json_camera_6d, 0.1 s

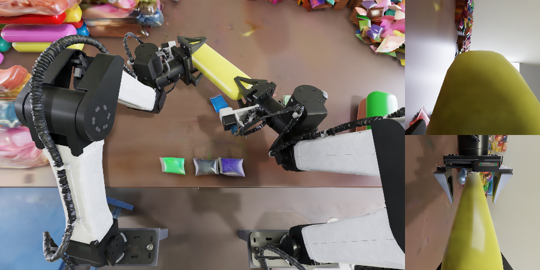R 94 -131 498, -61 -66 43, -6 -50 -86, 33. L 2 -245 573, 80 -54 27, -5 -51 -86, 93. Camera 549, 0 -42 -91
{"right": {"position": [0.094, -0.131, 0.498], "rotation": [-0.788, 0.556, -0.263, -0.064, -0.500, -0.864], "gripper": 0.033}, "left": {"position": [0.002, -0.245, 0.573], "rotation": [-0.603, -0.672, 0.430, -0.050, -0.506, -0.861], "gripper": 0.093}}

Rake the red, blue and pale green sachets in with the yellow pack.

{"right": {"position": [0.094, -0.131, 0.498], "rotation": [-0.788, 0.556, -0.263, -0.064, -0.500, -0.864], "gripper": 0.000}, "left": {"position": [0.002, -0.247, 0.573], "rotation": [-0.607, -0.670, 0.428, -0.055, -0.502, -0.863], "gripper": 0.090}}
